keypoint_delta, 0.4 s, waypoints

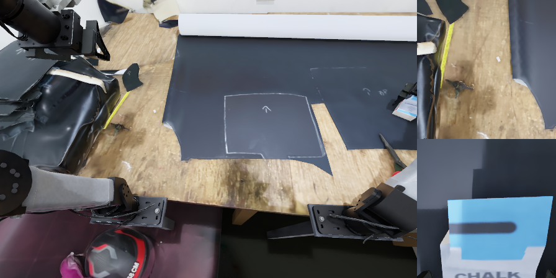R 717 510 425, 10 99 11, 71 1 -70, 85. L -285 211 358, 3 88 48, 100 0 -6, 92. Camera 532, -4 85 53, 100 5 0

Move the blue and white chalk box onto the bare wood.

R499500500505500496497500505
